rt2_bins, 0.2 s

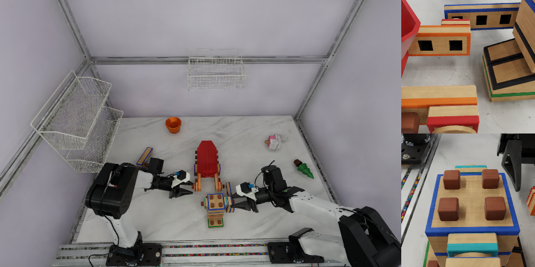R 163 -74 113, -5 93 -37, 100 5 -1, 31. L 251 97 51, -2 -93 -38, -100 1 2, 37. Camera -127 62 878, 65 -1 -76, -2 -100 0

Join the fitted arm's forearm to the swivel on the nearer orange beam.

0 128 128 128 128 128 128 255 128 129 128 128 128 128 154
